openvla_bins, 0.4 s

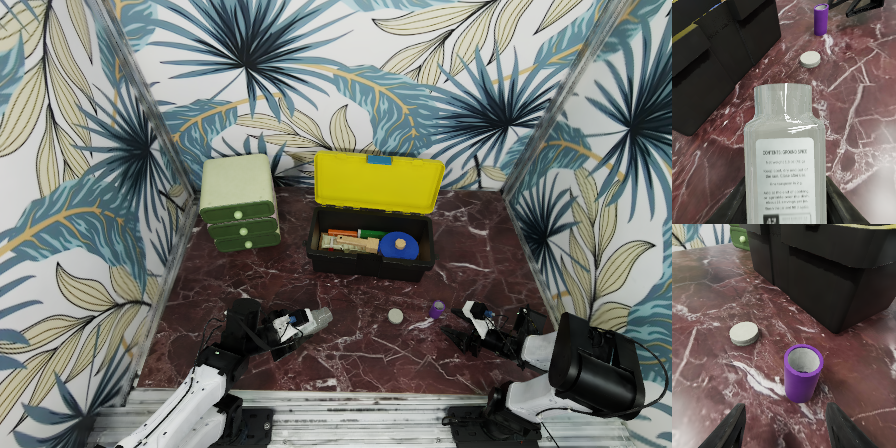R 310 261 889, -75 -24 62, 60 -62 50, 57. L -81 257 822, 72 -1 69, 40 82 -41, 45. Camera 904, 1 -61 -79

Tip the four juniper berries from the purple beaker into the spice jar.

109 120 146 128 128 131 161 128 128 128 128 128 128 0
